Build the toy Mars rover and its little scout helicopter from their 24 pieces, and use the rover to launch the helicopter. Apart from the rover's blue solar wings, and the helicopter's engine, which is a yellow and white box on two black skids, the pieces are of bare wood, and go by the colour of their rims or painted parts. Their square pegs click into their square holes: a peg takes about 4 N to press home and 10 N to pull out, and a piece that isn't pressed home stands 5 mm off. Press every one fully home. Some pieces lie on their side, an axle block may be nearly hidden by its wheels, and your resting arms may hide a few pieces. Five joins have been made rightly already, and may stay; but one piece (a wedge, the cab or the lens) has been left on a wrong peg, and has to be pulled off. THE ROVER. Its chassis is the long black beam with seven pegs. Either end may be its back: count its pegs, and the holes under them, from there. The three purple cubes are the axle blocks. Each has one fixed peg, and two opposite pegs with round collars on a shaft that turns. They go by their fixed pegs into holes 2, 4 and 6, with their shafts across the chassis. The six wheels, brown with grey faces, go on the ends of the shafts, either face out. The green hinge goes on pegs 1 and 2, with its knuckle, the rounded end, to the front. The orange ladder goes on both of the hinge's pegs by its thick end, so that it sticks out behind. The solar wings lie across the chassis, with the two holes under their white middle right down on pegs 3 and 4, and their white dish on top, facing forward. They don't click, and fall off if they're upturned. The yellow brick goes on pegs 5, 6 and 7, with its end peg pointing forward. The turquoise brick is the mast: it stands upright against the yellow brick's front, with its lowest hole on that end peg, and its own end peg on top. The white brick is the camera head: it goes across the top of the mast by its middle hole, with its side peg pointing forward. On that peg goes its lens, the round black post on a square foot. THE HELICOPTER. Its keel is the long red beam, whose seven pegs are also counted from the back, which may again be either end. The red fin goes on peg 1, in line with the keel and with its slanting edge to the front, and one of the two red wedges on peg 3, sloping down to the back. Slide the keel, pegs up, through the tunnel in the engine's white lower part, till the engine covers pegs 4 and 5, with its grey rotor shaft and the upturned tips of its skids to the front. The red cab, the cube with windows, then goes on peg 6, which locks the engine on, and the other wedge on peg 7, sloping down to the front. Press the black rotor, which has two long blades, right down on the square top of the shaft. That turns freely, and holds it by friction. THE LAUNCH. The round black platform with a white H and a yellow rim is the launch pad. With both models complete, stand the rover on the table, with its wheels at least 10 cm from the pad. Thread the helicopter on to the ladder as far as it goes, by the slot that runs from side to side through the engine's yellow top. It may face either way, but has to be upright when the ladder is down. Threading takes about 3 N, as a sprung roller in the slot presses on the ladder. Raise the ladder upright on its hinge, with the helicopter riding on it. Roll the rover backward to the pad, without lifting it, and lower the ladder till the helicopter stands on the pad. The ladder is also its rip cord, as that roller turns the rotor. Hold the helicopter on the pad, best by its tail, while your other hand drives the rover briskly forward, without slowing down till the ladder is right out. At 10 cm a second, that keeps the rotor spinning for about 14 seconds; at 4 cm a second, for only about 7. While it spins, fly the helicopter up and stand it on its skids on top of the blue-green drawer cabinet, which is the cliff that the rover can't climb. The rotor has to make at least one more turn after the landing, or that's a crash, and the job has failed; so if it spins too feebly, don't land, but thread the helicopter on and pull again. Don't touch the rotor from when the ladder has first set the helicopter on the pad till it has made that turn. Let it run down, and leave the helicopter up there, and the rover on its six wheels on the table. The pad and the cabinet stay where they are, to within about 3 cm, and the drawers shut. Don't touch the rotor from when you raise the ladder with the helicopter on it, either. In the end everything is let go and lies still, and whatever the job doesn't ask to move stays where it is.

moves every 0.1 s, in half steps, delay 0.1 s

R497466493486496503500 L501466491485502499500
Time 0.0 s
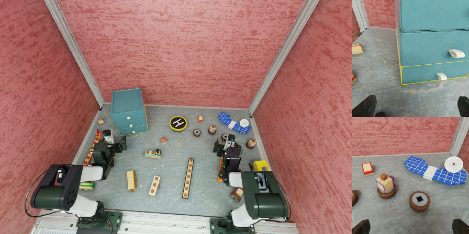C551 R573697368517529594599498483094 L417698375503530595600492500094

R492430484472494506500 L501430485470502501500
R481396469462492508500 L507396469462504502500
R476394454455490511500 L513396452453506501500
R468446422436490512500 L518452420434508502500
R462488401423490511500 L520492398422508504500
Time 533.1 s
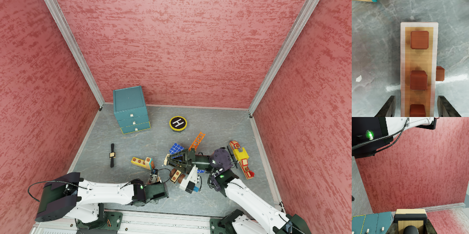C551 R492642314401490504510401506031 L472720304508594533597500476049

L500504496
hold
hold
L500500500500500500460
L500500500500500500460
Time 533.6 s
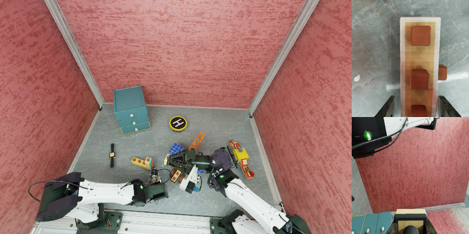C551 R492642314401490504510401506031 L472721304508594532597500476040

L498500501500500500470
L498500501500500500470
L498500501500500500470
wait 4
L498478501
L498456501
R523494508500506494490 L499426503499504498490
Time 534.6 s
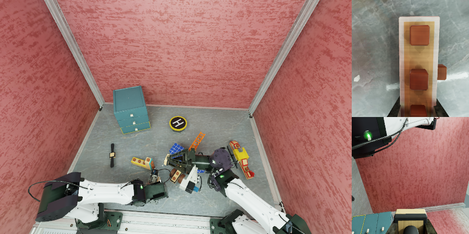C551 R492642314401490504510401506031 L472721304508594532597501475031

R547488516499514487490 L507400506500508494490
R557484519501516485490 L510398509502510493490
R528510534497514482490 L498402511500512496490
R494548550491512478490 L486408514499516498490
R476570561487510477490 L484414515499516498490
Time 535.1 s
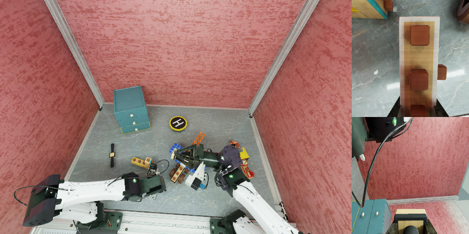C551 R499638319401495513505400502030 L471705306511595531596498471031

R466578561490514480490 L483412522499518496490
R458570553496514484490 L481414529498522494490
R455562543501512487490 L478418532498522494490
R451560540503512490490 L476424537499528492490
R449558535506512493490 L475430540499532492490
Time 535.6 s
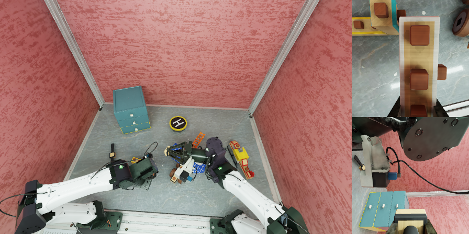C551 R492652328402507520495401510030 L466693313515595528594496466031

R450552530509512495490 L475438542499532492490
R452556521509510495490 L484446536500536489490
R459552516507510495490 L495456526501538487490
R463550510507508497490 L501462519501536487490
R471548507505508496490 L506464515503534486490
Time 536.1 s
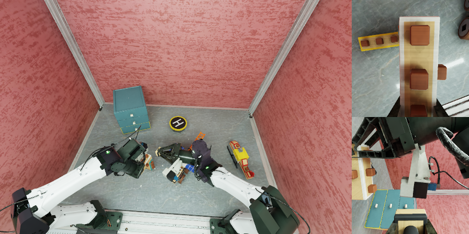C551 R481662332404511525491401509031 L458687321520596522589492454031

R482542503503506497490 L513462512505526485490
R487536494 L518466508506520487490
R490532487 L519468504505514490490
R489534483 L519468505505508490490
R491534482 L517470506505504490490
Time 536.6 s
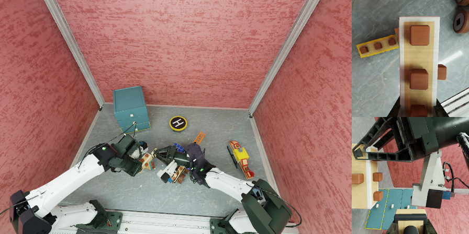C551 R477666332405511528491401507031 L457686322525595518582489444031

R492536484 L517472506505504492490
R492534484 L513478506505502492490
R492534484 L508486503504502494490
R495532487 L505492502
R498528490 L505494502
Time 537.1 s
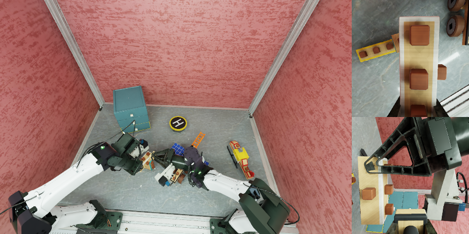C551 R474668330405511528491401506031 L459684323528594518581487443031

R502526493 L503494503
R502526493 L503494503
R502526493 L501494504
R501526491 L501496504
R502522493
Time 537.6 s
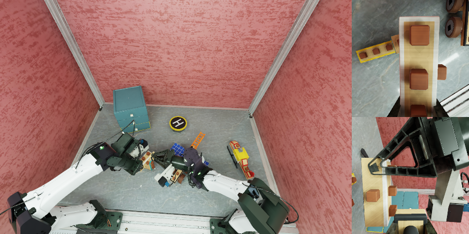C551 R475669330405511529490401506031 L459683323529594519581487443031

R500512494
R501504497
R499500498
hold
R495514491
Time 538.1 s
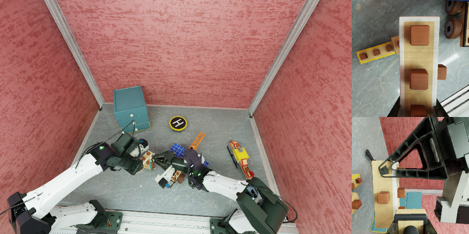C551 R475671329405512529489401507031 L459683323529594520581487443031

R490526487
R489532483
R493520492
R495508498
R496502500
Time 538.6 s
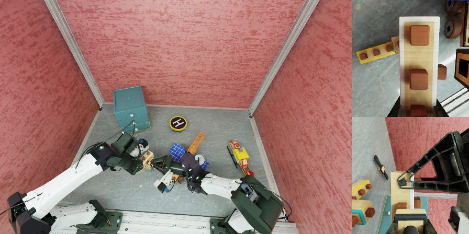C551 R473677326405514526488401508031 L459683323529594520581487442031

R495508498
R494512496499502503490
R494510496
R496510495
R497506497
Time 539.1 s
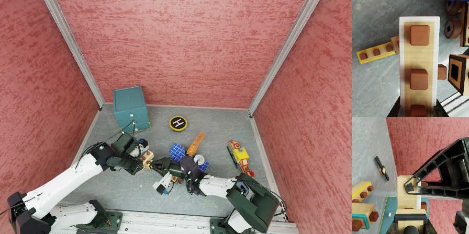C551 R472680325405513527488401507031 L459683323529594520581487442031

hold
R500498504
R501496504
R501498504
hold
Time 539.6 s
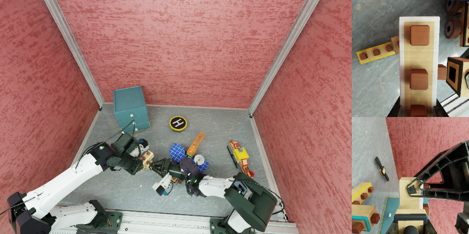C551 R471680324405512527489401507031 L459683323529594520581487442031

hold
hold
hold
R500502504499498498490
R500502506
R498502505
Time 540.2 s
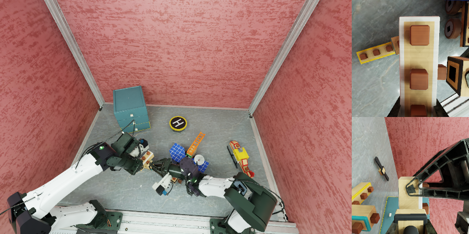C551 R471680324405512528490401508031 L459683323529594520581487442031

R493500505
R495498504
R495494504
R495492504
R495490504
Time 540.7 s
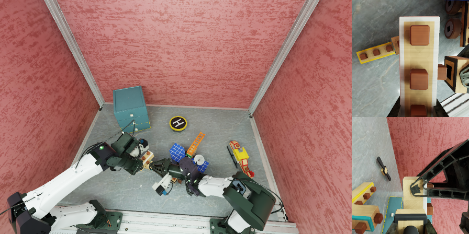C551 R471682325405513527489401509031 L459683323529594520581487442031

R495490504
R495490504
R496492501
hold
hold
hold
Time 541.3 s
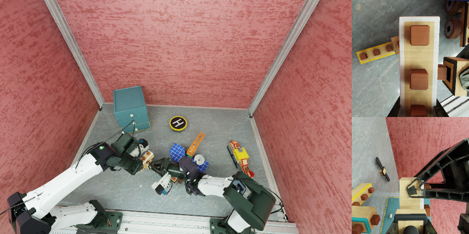C551 R471681325405513527489401509031 L459683323529594520581487442031

hold
hold
R501496502
hold
L503500497
L506500493
L506500493
L503500497
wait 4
L503500497
L503502497
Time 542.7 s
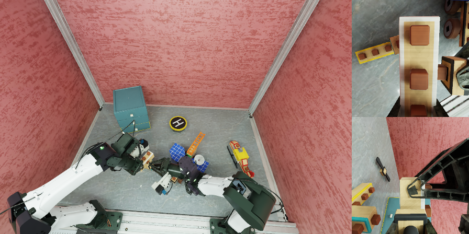C551 R471681325405513527488401508031 L460683323530594520581487443031

L503500497
L503500497
L505500496
L505500496
L505500496
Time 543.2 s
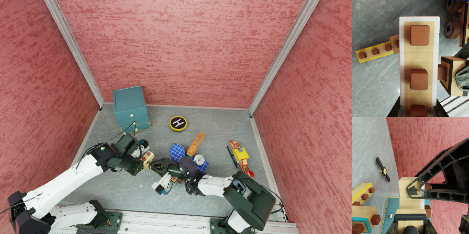C551 R471681325404513526488401508031 L460683323528594520582488443031

L505500496
L505500496
L505500496
L505500496
L505500496
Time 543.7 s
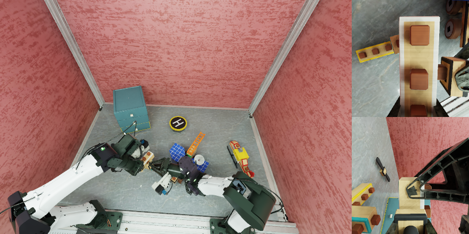C551 R471681325404513526489401508031 L460683323528594521582488444031

L505500496
L505500496
L506500498
L505500496
L506500498
L503500497
L504500499
L500500500
L495498504
L495498504
L495498504
L499498503
L500498500
L502498499
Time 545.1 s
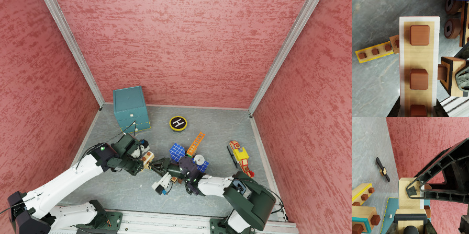C551 R471681325404513526489401508031 L460683323529594520581488443031

L504498499
L506498498
L507498495
L507498495
L507498497
L506498498
L506498498
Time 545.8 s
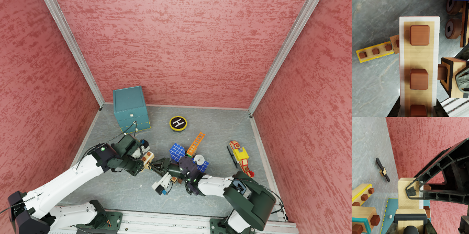C551 R471680325404513526489401508031 L460683323528594521582489444031

L506498498
L506498498
L506498498
L506498498
L506498498
L506498498
L506498498
L506498498
L506498498
R496500501 L506498498
R495502504 L506498498
R496502506 L509498495497504497490
R496502506 L512496493498504494490
R496500512500502500490 L525492486496510489490
R496500519500506500490 L539490478493514481490
R496500523502508499490 L553486471491520476490
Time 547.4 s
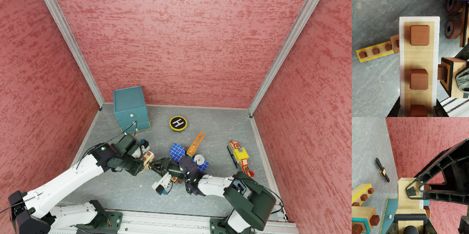C551 R471680325404513526489401508031 L460682323527594521582489444031

R496500527502512499490 L565482464488526468490
R496500529502512499490 L565482464488526468490
R496498527502512499490 L565482464488526468490
R496498529502512499490 L565482464488526468490
R497500525502510499490 L555484470490522474490
R495500521500508500490 L548486475491520478490
R495500519500506500490 L541488478492518479490
R496500517 L537490479493516483490
R495500515 L532492483494514485490
R494502511500504500490 L527492485495512487490
R495502510 L522494489496510489490
R495502508500502500490 L518494491496508491490
R495502508 L518494491496508491490
R495502508 L518494491496508491490
R495502508 L518494491496508491490
R495502508 L518494491496508491490
R495502508 L518496491496508491490
R495502508 L518496491496508491490
R495502508 L518496491496508491490
R495502508 L518496491496508491490
R495502508 L518496491496508491490
R495502508 L518496491496508491490
R495502508 L518496491496508491490
R495502508 L518496491496508491490
R495502508 L518496491496508491490
R496502506 L503500501498504494490
R496502501500500500490 L487502510499502498490
R502502499 L487502510
R506502498 L488504509
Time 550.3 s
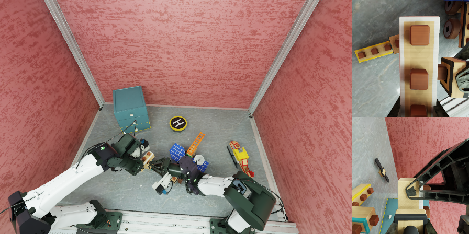C551 R471680325404512526489401508031 L460682323529594519582486444031

R509504496 L488504509
R510504494 L488504507
R514494503 L488504507
R516486509 L486506508502496506490
R517480515 L483506507502496506490
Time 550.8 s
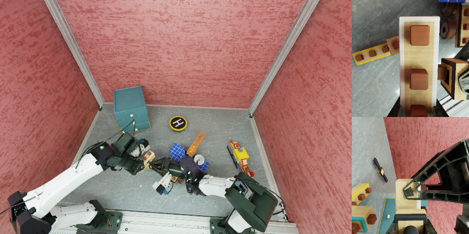C551 R472679325404512526490401507031 L461682323532593519580484442031

R512478515 L481508505501494508490
R509484512 L478508504502494510490
R507492508496498495490 L480508504502494510490
R507496508496498495490 L482508503502494510490
R506500504495496493490 L482508505501494508490
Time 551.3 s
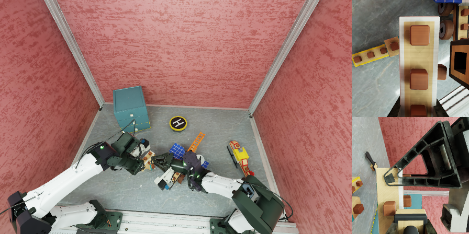C551 R474673329405510528492401506031 L461682323533593518579484441031

R505500502495496493490 L486506503502494506490
R504504500495496493490 L491506504501496504490
R503508497496496495490 L494504500
R502512495496496495490
R502514493496496495490
